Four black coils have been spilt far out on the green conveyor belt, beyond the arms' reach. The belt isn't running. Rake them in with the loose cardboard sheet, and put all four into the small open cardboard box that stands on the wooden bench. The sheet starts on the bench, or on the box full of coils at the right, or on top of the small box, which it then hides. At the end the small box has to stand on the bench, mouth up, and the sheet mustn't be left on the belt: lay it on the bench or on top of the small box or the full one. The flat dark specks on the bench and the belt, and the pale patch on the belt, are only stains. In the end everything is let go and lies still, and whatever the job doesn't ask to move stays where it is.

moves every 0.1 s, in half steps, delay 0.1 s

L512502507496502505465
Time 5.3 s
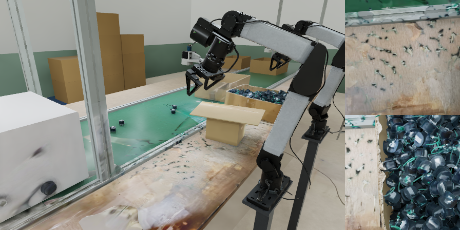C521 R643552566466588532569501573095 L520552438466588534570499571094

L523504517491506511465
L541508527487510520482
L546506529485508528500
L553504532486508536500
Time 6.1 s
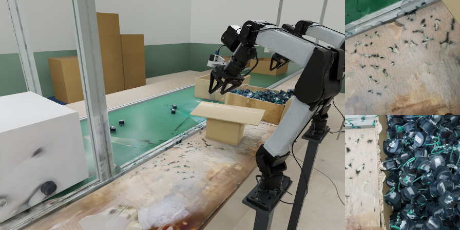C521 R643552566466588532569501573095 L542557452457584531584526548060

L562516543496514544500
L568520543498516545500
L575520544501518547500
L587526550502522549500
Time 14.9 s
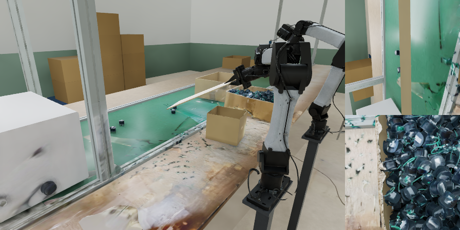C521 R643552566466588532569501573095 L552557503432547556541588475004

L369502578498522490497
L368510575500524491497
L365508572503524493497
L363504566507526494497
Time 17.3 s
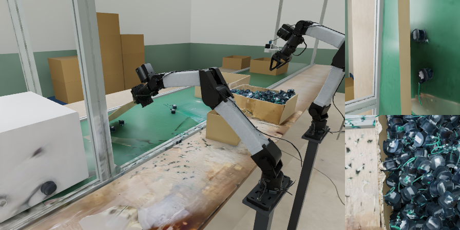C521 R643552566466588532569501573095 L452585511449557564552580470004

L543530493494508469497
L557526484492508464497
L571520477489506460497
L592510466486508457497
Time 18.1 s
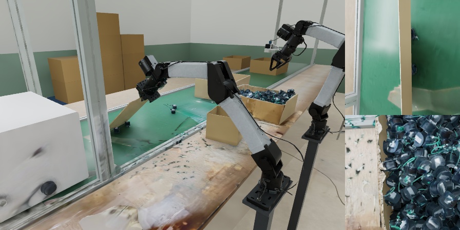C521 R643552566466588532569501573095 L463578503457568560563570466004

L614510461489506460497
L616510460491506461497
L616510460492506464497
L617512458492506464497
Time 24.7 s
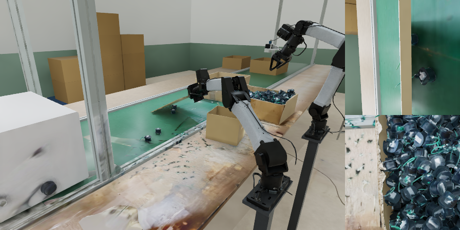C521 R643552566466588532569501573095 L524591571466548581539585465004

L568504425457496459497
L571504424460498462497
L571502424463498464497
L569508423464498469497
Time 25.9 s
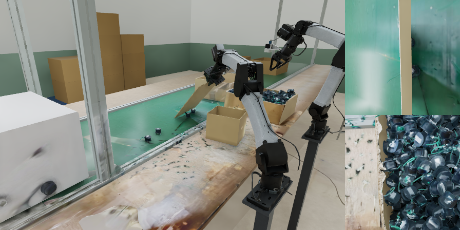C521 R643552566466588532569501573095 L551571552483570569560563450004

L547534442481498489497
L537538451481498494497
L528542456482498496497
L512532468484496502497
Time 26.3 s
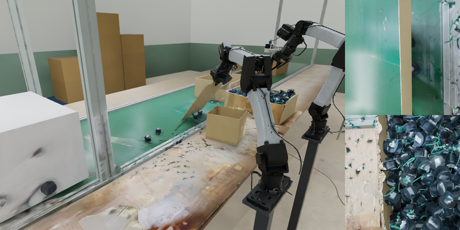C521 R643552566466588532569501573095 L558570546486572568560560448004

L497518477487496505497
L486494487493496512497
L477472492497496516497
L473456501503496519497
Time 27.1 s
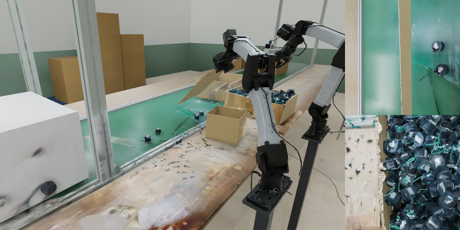C521 R643552566466588532569501573095 L556550546479560577554573458004

L484556506483496508497
L487560505482496505497
L488560503483496503497
L488554503485496504497
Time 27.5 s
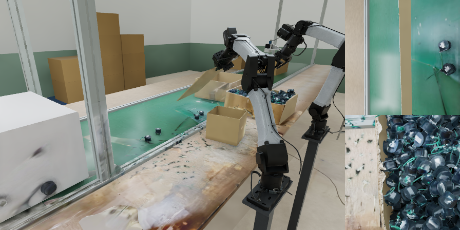C521 R643552566466588532569501573095 L556550547478561576553573457004

L487552505485496504497
L489548504488496503497
L493536501490496502497
L495516498
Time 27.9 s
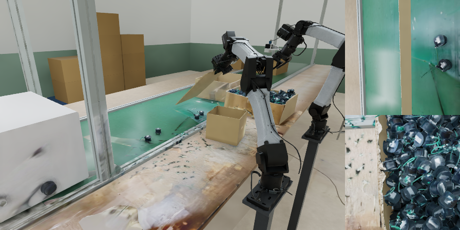C521 R643552566466588532569501573095 L555557547476565572553571454004

hold
hold
hold
hold
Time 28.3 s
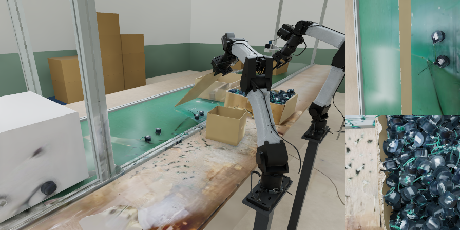C521 R643552566466588532569501573095 L554557547475565572553571453004

L502494501
L502492501
L500492500
L515484511509506504497
L529474524516512507497
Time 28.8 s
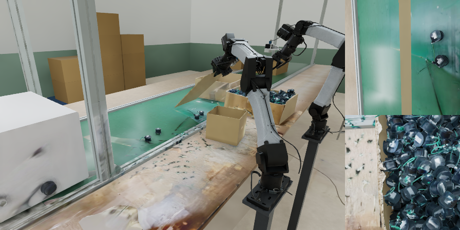C521 R643552566466588532569501573095 L554559547475566571552571453004

L558458543528522515497
L578426556541530520497
L596396569561534525497
L604376577575538529497
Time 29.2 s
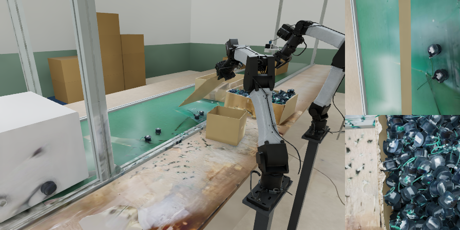C521 R643552566466588532569501573095 L565562555480558579541578452004

L600390560577534528497
L598402546577530528497
L605428516573526523497
L615438496573524523497
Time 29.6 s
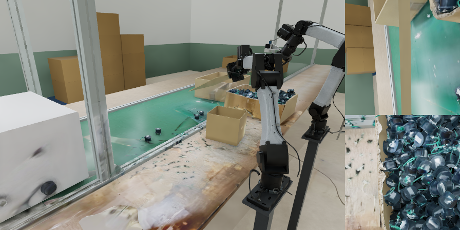C521 R643552566466588532569501573095 L582562562490535593523592468004

L633456476567528517497
L644466465564532513497
L634472465560538509497
L620474470555540505497
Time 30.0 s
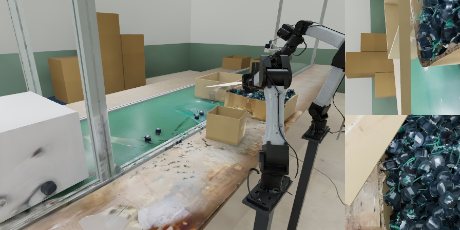C521 R643552566466588532569501573095 L606573556505518598510598482004

L599478483549542502497
L584502493543542502497
L566536499531536503497
L555556498524534506497
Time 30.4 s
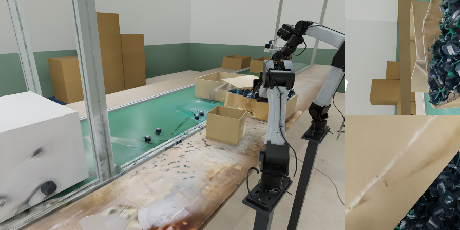C521 R643552566466588532569501573095 L619575554523500597507600498004

L540562498515526505497
L529560498514520504497
L521552496510514502497
L512548497506508501497
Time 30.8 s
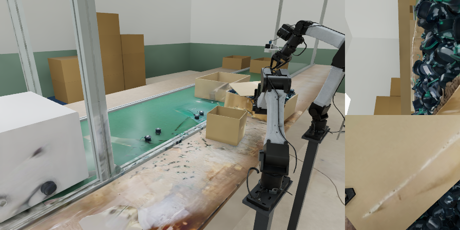C521 R643552566466588532569501573095 L623587554533498595505600501004

L510530498504506500497
L507516499
L507512499500506500540
L507512499500506500540
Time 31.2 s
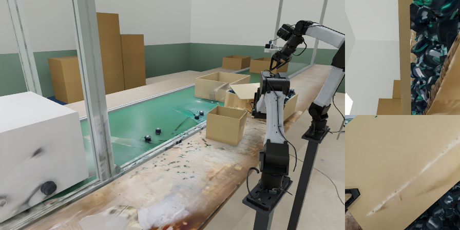C521 R643552566466588532569501573095 L624589554533496594505600503017

L507514499500504500529
L505516498
L503516499
L500512500
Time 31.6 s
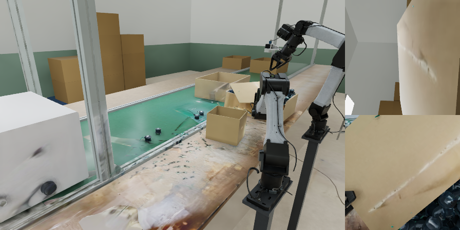C521 R643552566466588532569501573095 L624590554535495594505600504045

L500506500
L500504500
hold
hold
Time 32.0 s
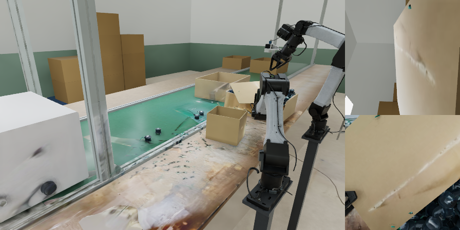C521 R643552566466588532569501573095 L624590554535495594505600503045

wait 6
L501502503498500499463
L500502504498500499463
L500502504498500499472
L500502504498500499491
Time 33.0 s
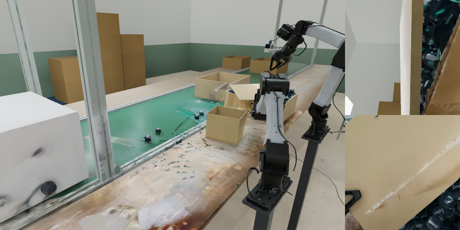C521 R643552566466588532569501573095 L624590554535495594505600504004

L503504503
L503504503
L501504503
L507500505496504500497
L515496506496508500497
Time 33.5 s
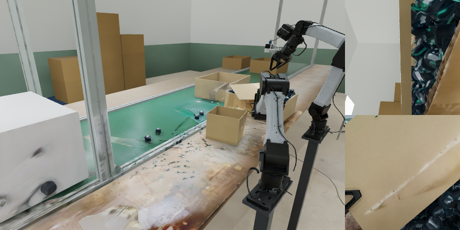C521 R643552566466588532569501573095 L625590554535495594505600504004

L523490508498510499497
L528486506500514500497
L531494505500516500497
L528492506504516500497
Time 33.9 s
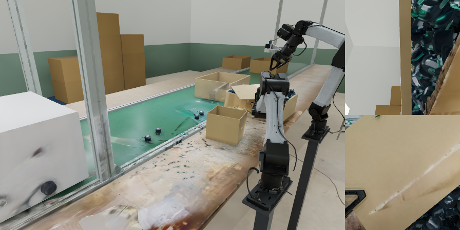C521 R643552566466588532569501573095 L627590556538497592505600501004

L526498505504514500497
L524500504504512500497
L517500501504508502497
L514498498504508502497
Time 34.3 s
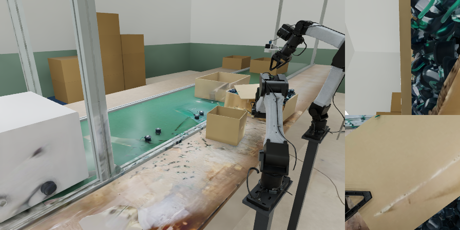C521 R643552566466588532569501573095 L629590557542496591505600502004

L513498495502506501535
L513498495502506501535
L511496496504506502522
L508490497504504500500
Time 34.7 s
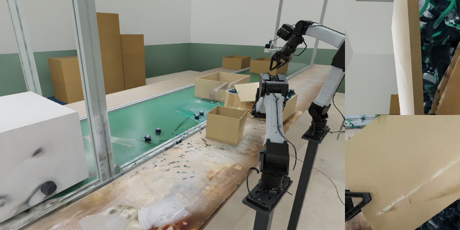C521 R643552566466588532569501573095 L630591557543497590505600500037

L505488498
L503488499
L502488501
L502488501
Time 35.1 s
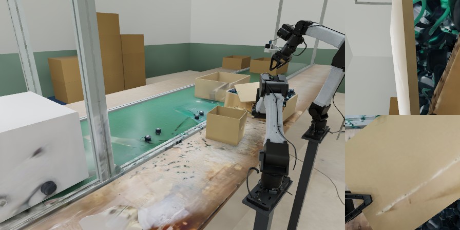C521 R643552566466588532569501573095 L630591557544497590505600500037

L500488500
L500492500
L499496502
L499498502
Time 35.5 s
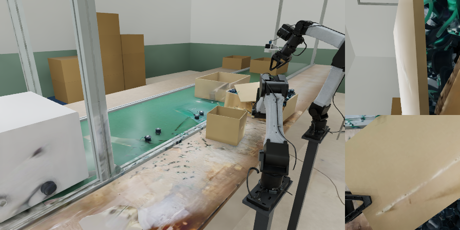C521 R643552566466588532569501573095 L631590557544496589506600502037

hold
hold
hold
hold
R476506509500498500481 L494500480
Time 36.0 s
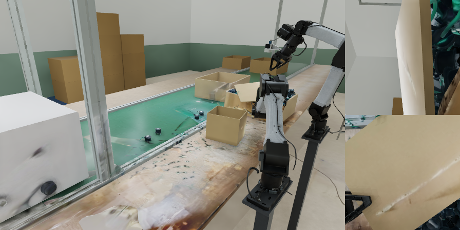C521 R643552566466588532569501573095 L631590557544495589506600503037

R453514518500498500481 L491496461502500501500
R413526534499496502490 L483502435
R384532545501496503500 L478484420503498499500
R358540553506494507500 L470458430500492491500
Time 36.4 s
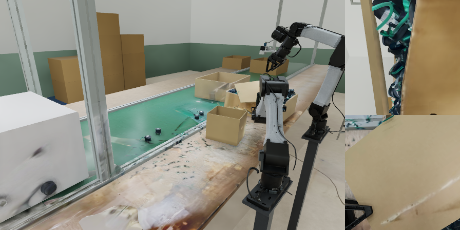C521 R633557569466590527565502576077 L629599549544502590504600496037

R342542555509494509500 L463452444495486487500
R336548550512494512500 L448448470485474476538
R335550547514494513500 L432452485476466470538
R337556542513496515500 L411444498469456460520
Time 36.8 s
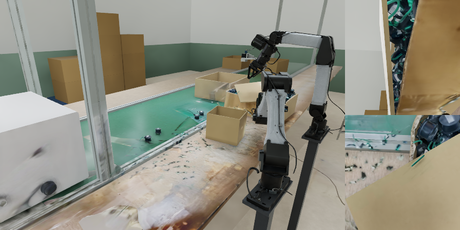C521 R608569574463589525559502581077 L624594543537504593511599492074

R338558540515496515500 L395442500465450456500
R338564535516494518500 L374444497463446451500
R339568534516494518500 L357454496459442449500
R343574533515494520500 L347468494460442447500
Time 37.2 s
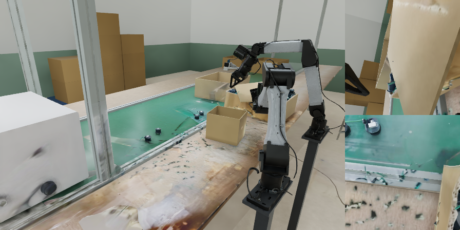C521 R584583577458587526554501584077 L609584544517511598534593483075

R346578532516494523500 L346474491461442445500
R361582528514494522500 L339482488463442444500
R374582523513494519500 L333488483464444443500
R393572518512494516500 L327500476467444442500
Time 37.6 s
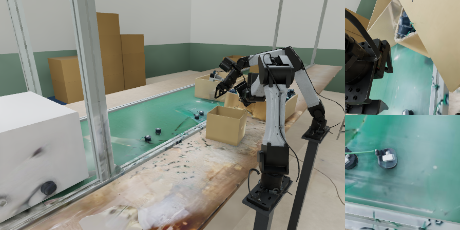C521 R564601580452584526550501587077 L585581545494527596560578482075

R410562515511496516500 L324508468467444442500
R433548512510498513500 L329516457467442442500
R447538511507498510500 L337518448469442442500
R463518510506500507500 L344524437471442441500
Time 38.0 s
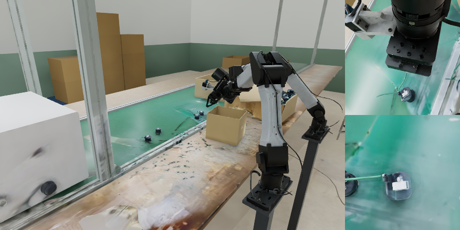C521 R555612580449582527547501588077 L555582542476544587582557495075

R473504508506500507500 L350538429470444443500
R482498505505500504500 L355554423470444443500
R485498504 L361566423469444442500
R487500501 L367580419469444442500
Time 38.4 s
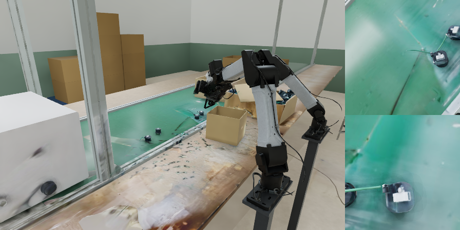C521 R553613581448581527547501588077 L529585534464559572592535517075

R487500501 L372584419471446441500
R488502501 L375586416474448445500
R493506501 L378586420478448446500
R499506502 L392584424482452453500
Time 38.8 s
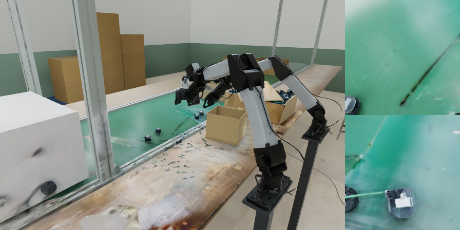C521 R551612581447580528547500588077 L504595525462574555590516541075

R502504501 L403580428484456456500
L423572437488464464500
L434562447490472469500
L458554457493480477500
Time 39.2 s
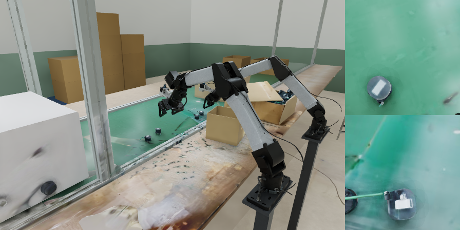C521 R551613582447580529547500588077 L486607517464583543581505559075

L473546468493486482500
L492530474493490486500
L500514485496494489500
L506506485497496492500
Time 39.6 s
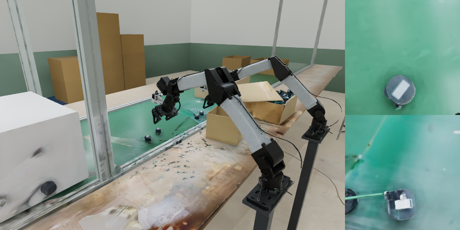C521 R551613582447580529547500588077 L482612514466585540578502563075

L505502485497498492500
L505502485497498492500
L505502485496498494500
L502504486498498495500
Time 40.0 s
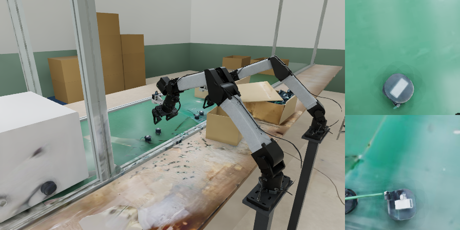C521 R551613582447580529547500588077 L483612514467586540578501563075

L501502487
L501500492
L502500495
L505500498
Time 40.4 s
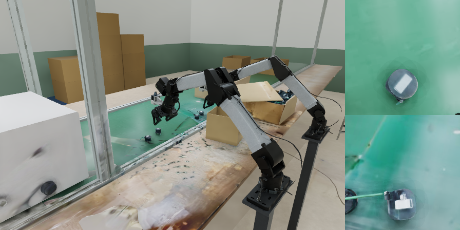C521 R551613582447580529547500588077 L483613513468586539577500564075

L504498500
hold
L502494501
L502494501
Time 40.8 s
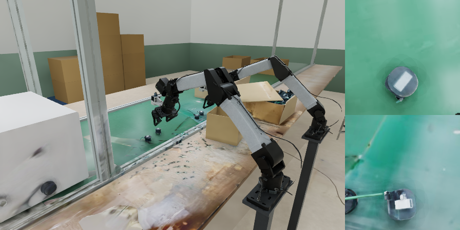C521 R552613582447580529547500588077 L483613512469587538577500564075

L501494503
L498490504
L498488504
L498490504
R489522504 L491512511499500502500
R479544508498500499500 L483536519
R473566512 L477558527
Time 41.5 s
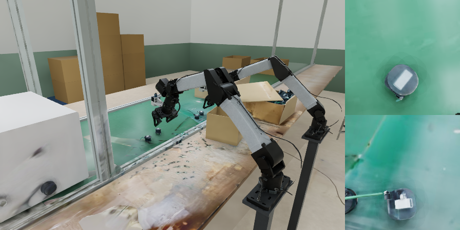C521 R551614582447580529547500588077 L482613513468586539577500564075

R468578514497500497500 L475590526495500498500
R468566512 L480604522492500494500
R468544514500500500500 L484596517492500494500
R472522509 L489570510493500497500
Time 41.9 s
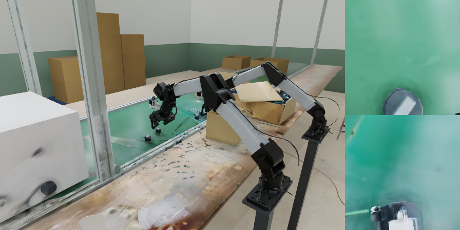C521 R548628583450582527547500588077 L479623517469587538577500564075

R474512508 L490550509
R486514502500500500480 L493538506496500498481
R491510500498500499480 L497536501495500498481
R496510498499500497477 L502540496493500497477
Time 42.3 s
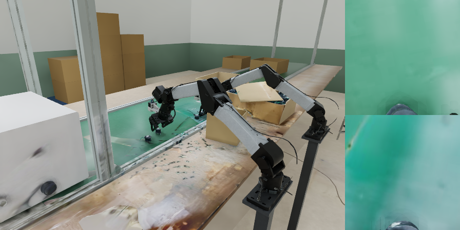C521 R545628585448581528547500588057 L478624519468586539577500564057

R496510498499500497487 L502540496493500497487
R498510499499500497487 L502540496493500497487
R498510499499500497493 L502540496493500497494
R501508498499500497491 L502536495493500497492
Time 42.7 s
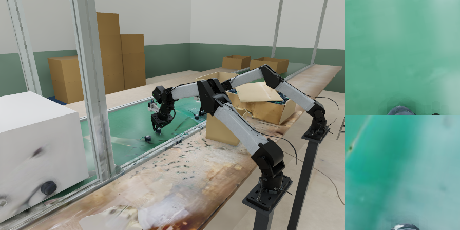C521 R545628585448581528547500588039 L478626519469587539577500564038

R503508499499500497494 L502524495495500498494
R503508499499500497492 L502506496498500499492
R504508500499500497494 L501500498500500500493
R504506500499500497488 L501500498500500500488
